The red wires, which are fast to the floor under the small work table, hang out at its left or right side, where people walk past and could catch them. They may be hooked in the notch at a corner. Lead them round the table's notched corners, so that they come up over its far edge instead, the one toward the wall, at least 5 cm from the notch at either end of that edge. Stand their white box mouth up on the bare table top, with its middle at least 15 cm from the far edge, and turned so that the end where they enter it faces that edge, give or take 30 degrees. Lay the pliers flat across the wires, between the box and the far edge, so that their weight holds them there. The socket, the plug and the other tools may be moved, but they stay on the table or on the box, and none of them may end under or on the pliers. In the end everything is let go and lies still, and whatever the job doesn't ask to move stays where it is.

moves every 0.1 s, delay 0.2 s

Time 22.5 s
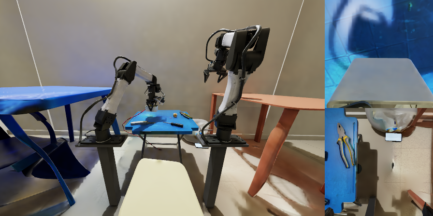C515 R591498423500588547600500502092 L475555444501600501475501403059

L461496514500511500490
L469497511500509500490
L469497510500510500490
L467497511500510500490
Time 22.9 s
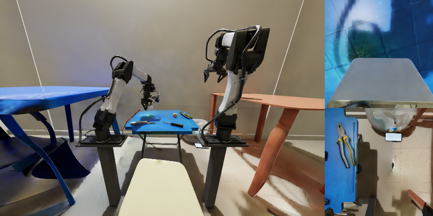C515 R591498423500588547600500502092 L463554449502600500469501405059

L462496513500511500490
L469496512500509500490
L471495514500510500490
L470495518501510500490
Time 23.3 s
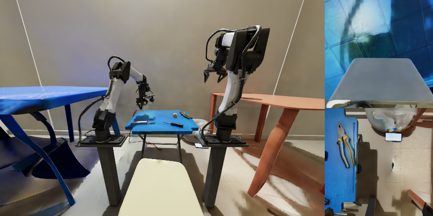C515 R591498423500588547600500502092 L451554452502600500463500407059

L465495524502510500490
L473500518501508500490
L478507523500507501490
L480511530500507501490
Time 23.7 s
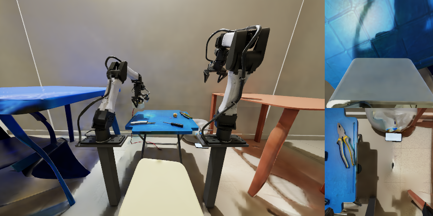C515 R591498423500588547600500502092 L441550458503600503458504409059

L481511535501507501490
L481512538503505501490
L487512542505503501490
L493512544506503501490
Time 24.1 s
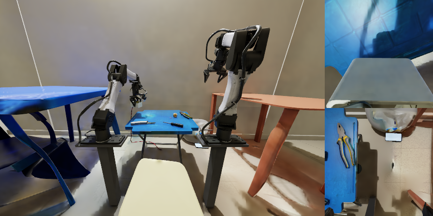C515 R591498423500588547600500502092 L436551469503600508455509411059

L499513544507503501490
L501514544509503502490
L503514540509503502490
L508513540511504502490
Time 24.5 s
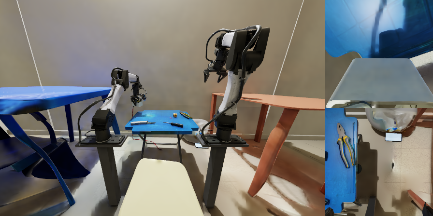C515 R591498423500588547600500502092 L437552482504598517453517413059

L513512542513505502490
L513512538513505503490
L521513534512506503490
L527514532512507503490
